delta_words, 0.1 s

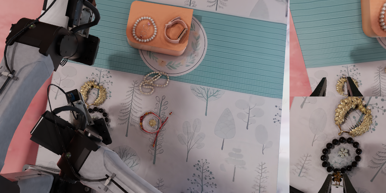R -144 691 12, -13 97 22, 94 5 34, 20. L -152 639 220, 7 96 28, 96 2 -29, 34. Camera 751, 0 99 15, 100 0 0

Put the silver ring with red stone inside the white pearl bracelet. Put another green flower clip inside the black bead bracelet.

R down 3 tipaway 0 close 6 L right 1 down 1 near 1 tipaway 0 open 1
